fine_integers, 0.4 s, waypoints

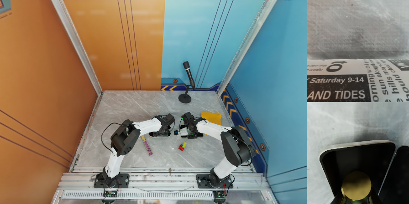R 300 -212 23, 27 -15 -95, 96 7 27, 27. L 300 9 20, 24 0 -97, 1 -100 0, 41. Camera -133 54 880, 65 1 -76, 0 -100 0
30000,-21152,2272,19493,20521,1118,2747,29973,935,2018,31146,128,3865,4101

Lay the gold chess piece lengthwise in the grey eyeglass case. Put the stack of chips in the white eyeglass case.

30007,-21164,2277,19488,20514,1114,4076,29617,883,3456,31131,268,3894,5017
